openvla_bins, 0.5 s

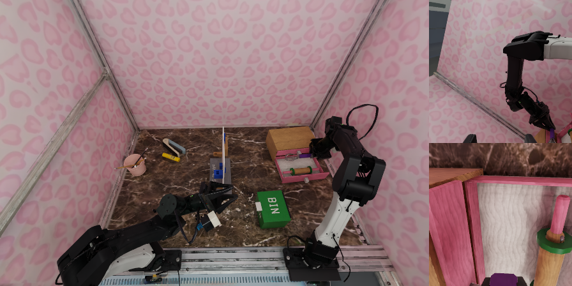R 493 60 933, -2 43 90, 10 90 -43, 18. L 54 154 577, 92 -33 -23, 39 84 37, 38. Camera 873, -2 -64 -77

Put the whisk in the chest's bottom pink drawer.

128 134 145 128 128 128 8 128 128 128 128 128 128 108
